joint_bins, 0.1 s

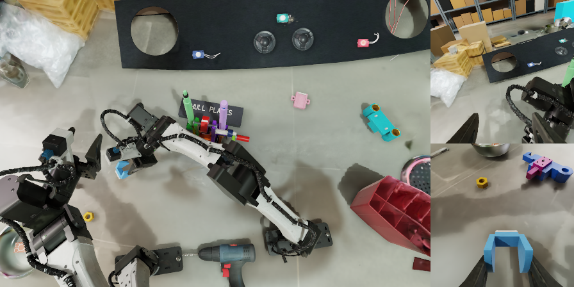R joints 46 145 119 -36 -50 -54, 298 269 65, -35 74 -57, 91 41 -3, 43. L joints 34 57 42 -2 51 24, 322 288 296, 93 -32 -18, -35 -92 -18, 59. Camera 87 17 829, 30 -5 -95, -15 -99 0

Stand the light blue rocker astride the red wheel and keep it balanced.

125 108 99 137 125 144 0 128 128 128 128 128 128 163
